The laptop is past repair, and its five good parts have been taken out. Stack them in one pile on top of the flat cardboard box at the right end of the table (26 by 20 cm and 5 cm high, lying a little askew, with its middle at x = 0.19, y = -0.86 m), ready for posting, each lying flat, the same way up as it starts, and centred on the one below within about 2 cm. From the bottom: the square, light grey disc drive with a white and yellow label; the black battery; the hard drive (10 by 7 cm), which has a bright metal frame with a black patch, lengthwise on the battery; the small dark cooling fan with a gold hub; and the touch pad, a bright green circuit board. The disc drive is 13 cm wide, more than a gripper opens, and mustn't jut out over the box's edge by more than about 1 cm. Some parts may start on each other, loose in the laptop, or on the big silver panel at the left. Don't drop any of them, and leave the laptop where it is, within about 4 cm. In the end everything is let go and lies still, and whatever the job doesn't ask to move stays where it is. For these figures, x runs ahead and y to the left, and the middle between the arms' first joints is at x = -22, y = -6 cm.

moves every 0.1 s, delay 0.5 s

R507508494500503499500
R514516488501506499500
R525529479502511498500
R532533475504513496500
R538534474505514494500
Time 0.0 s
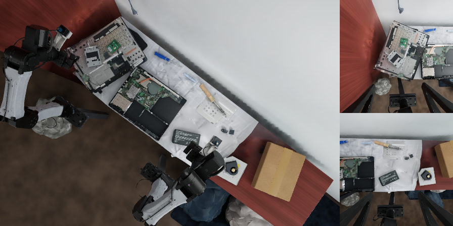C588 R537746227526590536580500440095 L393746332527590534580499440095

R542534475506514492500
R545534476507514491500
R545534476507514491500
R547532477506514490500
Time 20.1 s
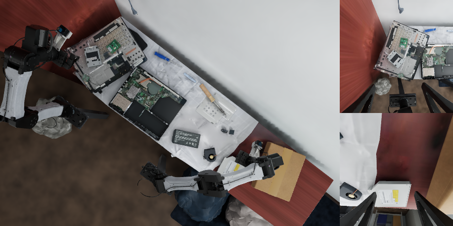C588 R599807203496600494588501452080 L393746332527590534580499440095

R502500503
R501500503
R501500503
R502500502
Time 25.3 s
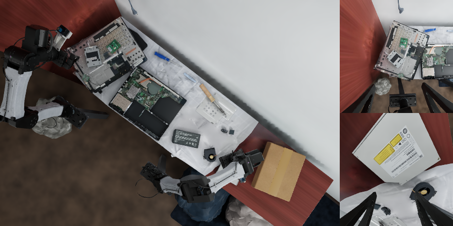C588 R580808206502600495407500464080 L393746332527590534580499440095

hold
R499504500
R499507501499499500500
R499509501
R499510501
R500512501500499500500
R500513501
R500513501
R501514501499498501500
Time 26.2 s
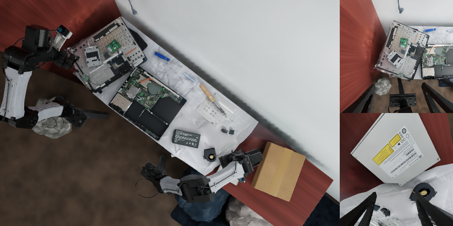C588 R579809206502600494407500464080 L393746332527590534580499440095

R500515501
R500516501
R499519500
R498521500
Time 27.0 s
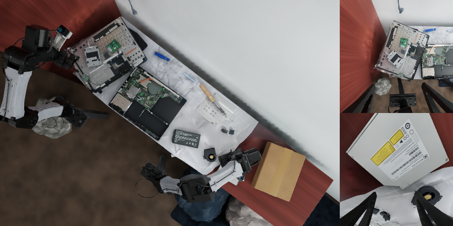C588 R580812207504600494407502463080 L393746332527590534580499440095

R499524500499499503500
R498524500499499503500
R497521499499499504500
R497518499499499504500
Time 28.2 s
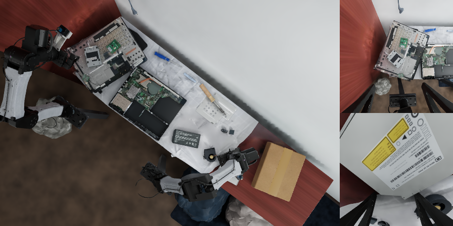C588 R580818207505600495407503463080 L393746332527590534580499440095

R496513499499499504500
R496513499499499504500
R497511499499499503500
R500500500500500500500
hold
R500499500
hold
R499498494500499501500
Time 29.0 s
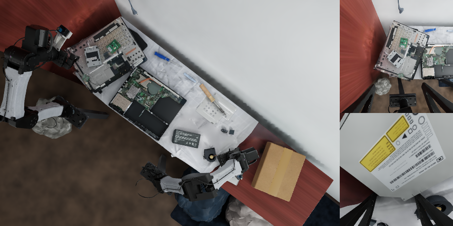C588 R580819207505600494407502463080 L393746332527590534580499440095

R499497489499499502500
R496496484499495503500
R492496481499492503500
R490496478499489502500
R487495479499487502500
R488496480500486501500
R491496481500485500500
R492497480500485499500
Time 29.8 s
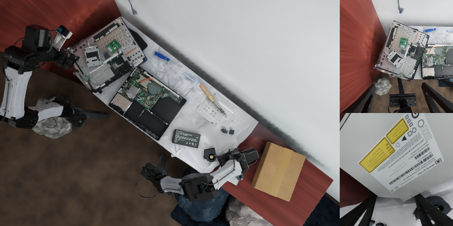C588 R579819206504600494408501461080 L393746332527590534580499440095

R493496480500485499500
R494497479500485499500
R495497479501485499500
R496497479501485499500
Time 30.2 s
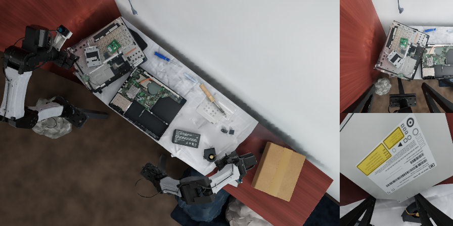C588 R575818200502600494413499450080 L393746332527590534580499440095

R495497479501485499500
R496497479501484499500
R497497479501484499500
R498497478501484498500
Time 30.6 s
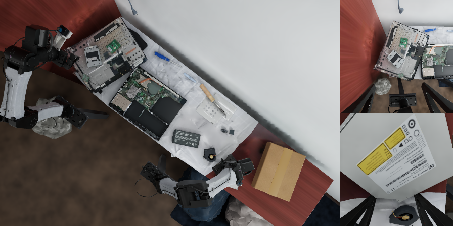C588 R572818195503600494421498439080 L393746332527590534580499440095

R499497477501484498500
R499497476501484498500
R501497476501484498500
R502497476501484498500
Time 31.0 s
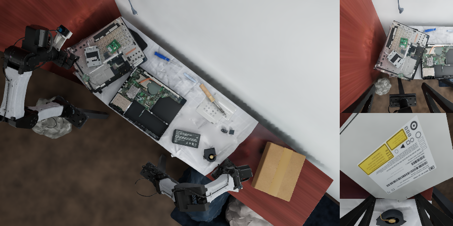C588 R570818189503600494430498429080 L393746332527590534580499440095

R502497475501484498500
R503497473501484498500
R504497472502484498500
R506497475502485498500
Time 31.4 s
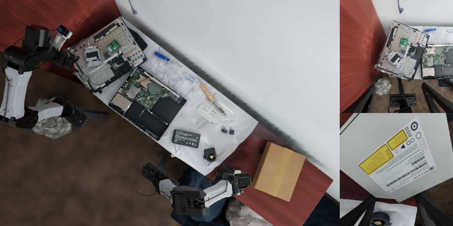C588 R569818182503600495440498420080 L393746332527590534580499440095

R507497478502486498500
R508497488502489497500
R508497494502493497500
R508497498502496497500
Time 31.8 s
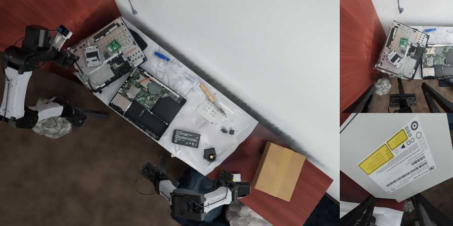C588 R568818174503600496451497413080 L393746332527590534580499440095

R508497499502498497500
R507489499502499497500
R506481500502499497500
R504466499504501495500
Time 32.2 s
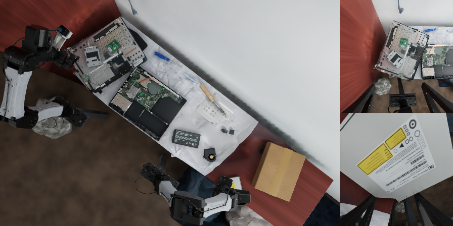C588 R568818167503600496461498408080 L393746332527590534580499440095

R502453499505503493500
R500458495511509489500
R498471492516514486500
R496487490520518485500
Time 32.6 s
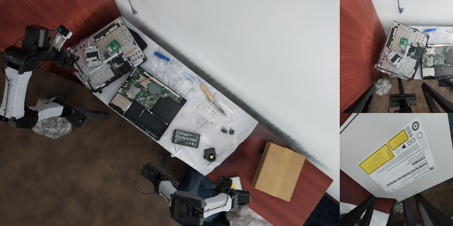C588 R569817167503600496463498407080 L393746332527590534580499440095

R496496492522519484500
R504496495523519481500
R510491495523519478500
R513488494523519476500
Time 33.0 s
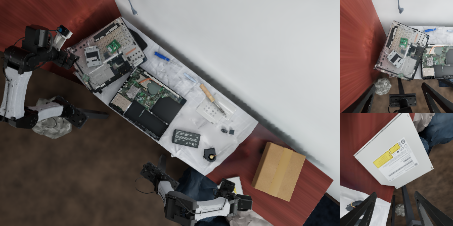C588 R569806165511599499459504409080 L393746332527590534580499440095

R514487493522519475500
R514486493522518475500
R515485492521518474500
R515483490521518474500
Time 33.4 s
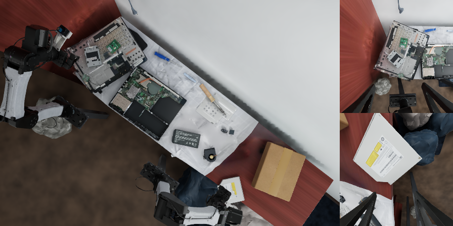C588 R564806160523597512442524422080 L393746332527590534580499440095

R515481489520518473500
R515480489519517474500
R515479490517515475500
R515479491513511478500
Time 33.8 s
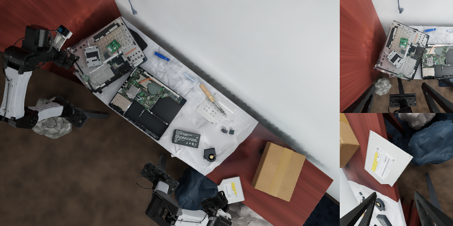C588 R563806157543587523433548443080 L393746332527590534580499440095

R515479492509507481500
R514480494505503485500
R511482496503501488500
R509485498501499490500
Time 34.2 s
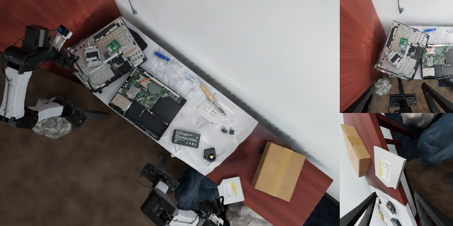C588 R562806154562574526433567469080 L393746332527590534580499440095

R506488499501499492500
R505489499500499493500
R505489499500499493500
R505489499500498493500
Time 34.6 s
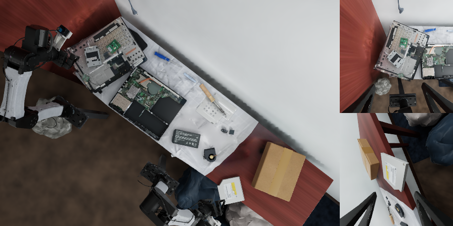C588 R564804152572564525438576482080 L393746332527590534580499440095

R505490499500498493500
R504490499500498493500
R504490499500498493500
R504490499500498494500
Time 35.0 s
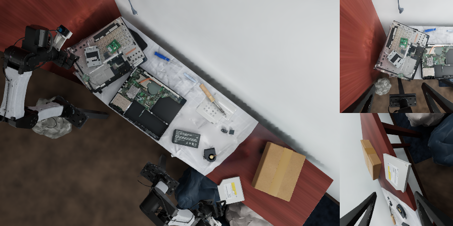C588 R565804152574563525439578483080 L393746332527590534580499440095

R504490499499498494500
R504491499499498494500
R504491499499498494500
R504491499499498494500
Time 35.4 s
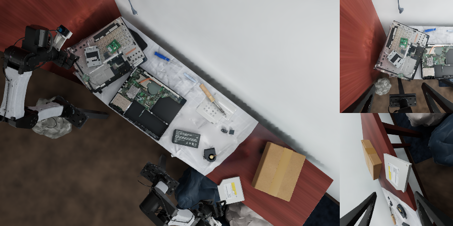C588 R565803152574562525440578484080 L393746332527590534580499440095

R504491499499498494500
R504491499499498494500
R504491499499498494500
R503493500499499495500
R502496500500499497500
R501498500
R501498500
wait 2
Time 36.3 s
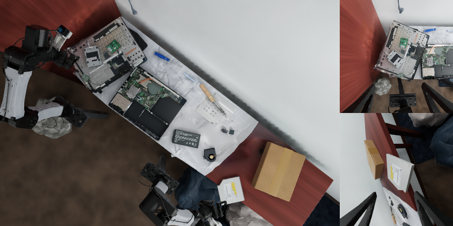C588 R566802151576560526443580483080 L393746332527590534580499440095

R500506501501501496500
R499513502502503492500
R497524504504505488500
R499529504505507484500
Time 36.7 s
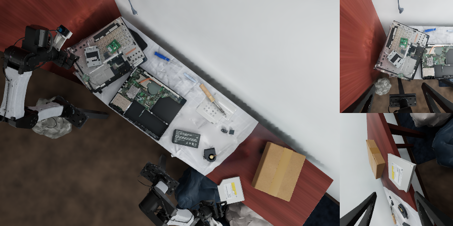C588 R566801152577559526444581483080 L393746332527590534580499440095

R504528501504508480500
R509521498502508476500
R524503494498507477500
R535490493494505478500
R540483494493504482500
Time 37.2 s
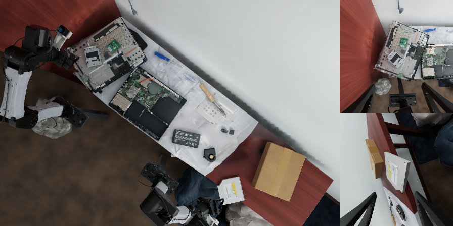C588 R563808154580554526447584487080 L393746332527590534580499440095

R540481496493503486500
R536486493495504491500
R528496495498504496500
R516502497500504499500
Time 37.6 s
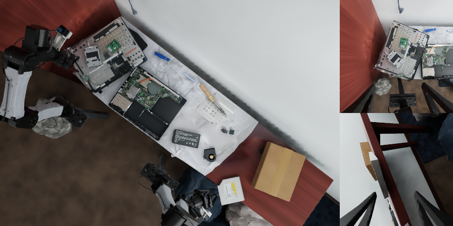C588 R562822157586544524454589499080 L393746332527590534580499440095

R508505497500504501500
R504505498500503501500
R503504498
R503500499500502501483
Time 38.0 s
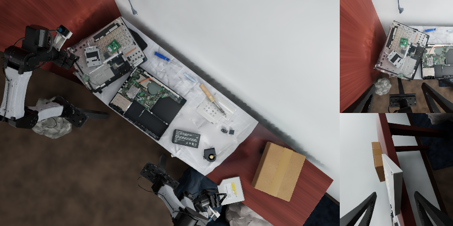C588 R573817157592534522467594493080 L393746332527590534580499440095

R504496499500502501483
R504492499500502501474
R504488500500502501483
R504488500500501501475
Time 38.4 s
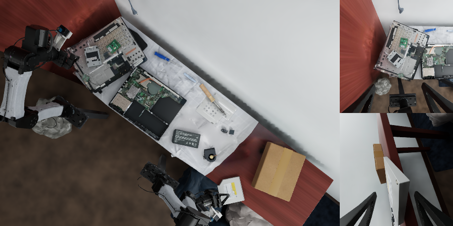C588 R575817157592533521468594494080 L393746332527590534580499440095

R503490501501501502483
R503491501501501502476
R503490501501501502484
R503493500501501501475
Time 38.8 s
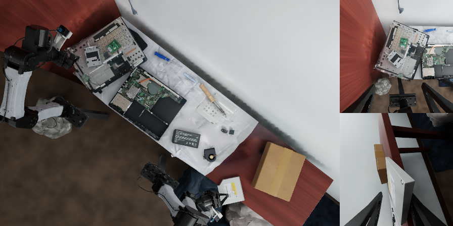C588 R576815157592533520468595493052 L393746332527590534580499440095

R504497500501501501483
R503502500501502502488
R502503500501501502488
R502504500501502502488
